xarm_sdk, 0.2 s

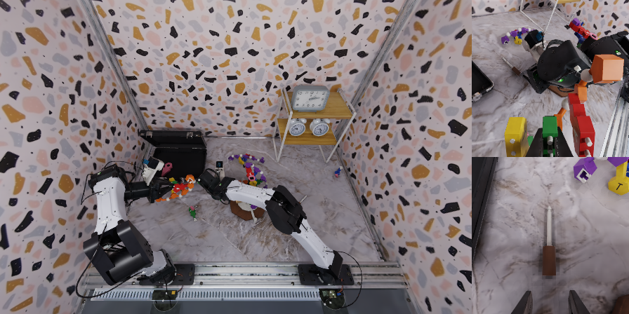R 391 118 49, 71 -1 -71, 0 -100 2, 30. L 255 288 240, 42 -79 -44, -72 -59 38, 11. Camera -129 62 879, 64 -2 -77, 0 -100 2
right.set_servo_cartesian([390.9, 117.9, 48.6, 178.7, -45.0, 1.0])
right.set_gripper_position(273)
left.set_servo_cartesian([255.1, 288.3, 239.8, 139.3, -54.6, -15.6])
left.set_gripper_position(99)

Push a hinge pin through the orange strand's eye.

right.set_servo_cartesian([388.5, 113.5, 46.2, 177.1, -44.6, 1.9])
right.set_gripper_position(278)
left.set_servo_cartesian([255.1, 288.2, 239.7, 139.2, -54.5, -15.5])
left.set_gripper_position(0)
